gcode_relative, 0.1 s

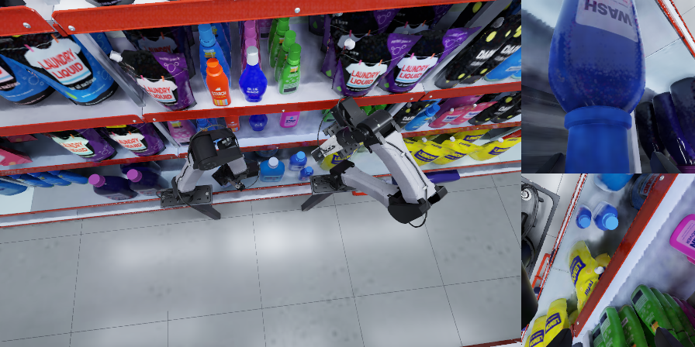R 105 -261 520, 27 7 -96, 83 48 27, 65. L 132 181 224, 39 43 -81, -71 70 3, 66. Camera -215 23 1288, 28 -2 -96, -9 -100 0

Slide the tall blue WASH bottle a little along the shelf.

T2 G91 G1 X0.3 Y-0.2 Z0.2 A0.1 B0.2 C-0.1 S65.2
